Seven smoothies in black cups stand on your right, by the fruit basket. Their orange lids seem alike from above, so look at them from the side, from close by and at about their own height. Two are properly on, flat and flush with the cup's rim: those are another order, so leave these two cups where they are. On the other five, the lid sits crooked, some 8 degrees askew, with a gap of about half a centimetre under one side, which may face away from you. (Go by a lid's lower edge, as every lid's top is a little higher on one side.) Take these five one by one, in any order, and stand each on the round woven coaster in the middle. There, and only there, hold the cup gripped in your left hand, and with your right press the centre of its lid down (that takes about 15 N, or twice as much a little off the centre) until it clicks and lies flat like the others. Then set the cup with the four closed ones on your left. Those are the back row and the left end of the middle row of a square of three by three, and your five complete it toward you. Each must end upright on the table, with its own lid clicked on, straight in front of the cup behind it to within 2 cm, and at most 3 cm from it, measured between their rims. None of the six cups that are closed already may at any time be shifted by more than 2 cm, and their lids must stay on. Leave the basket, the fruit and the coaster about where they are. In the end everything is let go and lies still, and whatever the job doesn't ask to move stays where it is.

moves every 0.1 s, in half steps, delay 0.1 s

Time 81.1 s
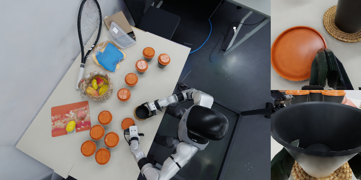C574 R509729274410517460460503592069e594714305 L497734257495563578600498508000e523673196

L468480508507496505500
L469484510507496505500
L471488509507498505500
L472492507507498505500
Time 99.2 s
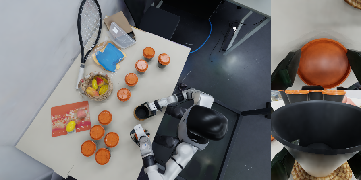C574 R509729274410517460460503592068e594714305 L508736242484595529591502542071e525667194

L527508483
L526508484
L524508485
L519508489
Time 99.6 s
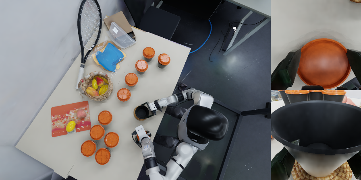C574 R509729274410517460460503592068e594714305 L511736241485595529591501542071e526667192

L515508490
L512508490
L512508490
L514508491
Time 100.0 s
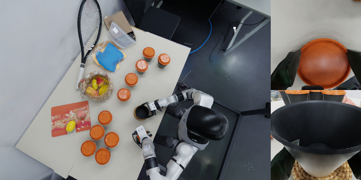C574 R509729274410517460460503592068e594714305 L512736240485595529591501542071e526666192

L510506494
L506504498
L503502497
hold
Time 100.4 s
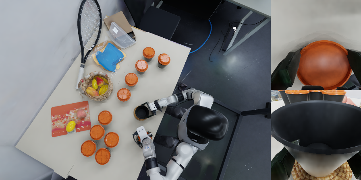C574 R509729274410517460460503592068e594714305 L513737239486595528590500543071e527667191

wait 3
L505500496
L509500492
L517500489
L517500489
L518500487
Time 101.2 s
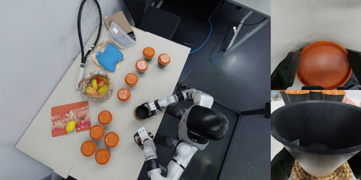C574 R509729274410517460460503592068e594714305 L515737238488595528590499544071e528666190

L515500487
L512500490
L510500494
L510500494
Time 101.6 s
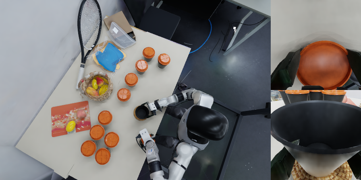C574 R509729274410517460460503592068e594714305 L518737235488595528590499544071e531665188

L509500492
L508500494
L508500494
L505500496
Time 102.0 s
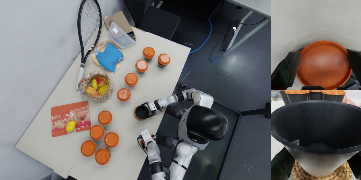C574 R509729274410517460460503592068e594714305 L520737234487595528590499544071e532665187

hold
hold
hold
L502500499
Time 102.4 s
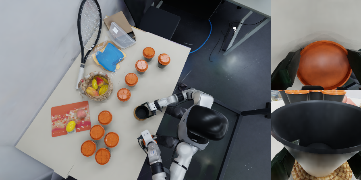C574 R509729274410517460460503592068e594714305 L520737234487595528590500543071e532665187

L503500497
L505500496
L505500496
L503500497
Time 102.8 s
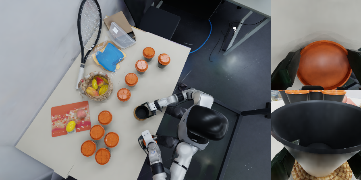C574 R509729274410517460460503592068e594714305 L521737234487595528590500543071e533664186

hold
L498496504
L494490508
L486466514
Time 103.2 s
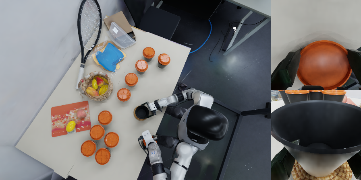C574 R509729274410518460460503592068e594714305 L521736233486595528590500543071e533664186

L483446520
L483452517507494502494
L486470509514488501494
L482480507524482506488
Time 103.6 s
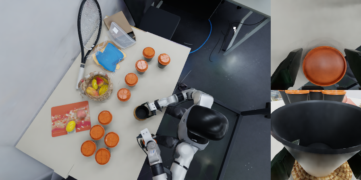C574 R509729274410518460460503592068e594714305 L518729236485594529590501544067e534663186

L476480512530482508488
L472478513535480510488
L472478513537480510488
L475476513537480510488
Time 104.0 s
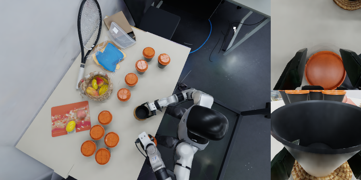C574 R509729274410518460460503592068e594714305 L514726237477587542583496555050e541661183

L478476511537480510492
L479476509539480509500
L482478507538478508500
L485480504539478506500
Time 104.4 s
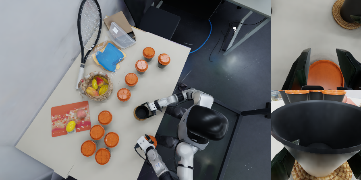C574 R509729274410518460460503592068e594714305 L510722238466575557576487564040e547659181

L487480500539478506500
L492480496538478505500
L493480495538478505500
L499484490538478502500
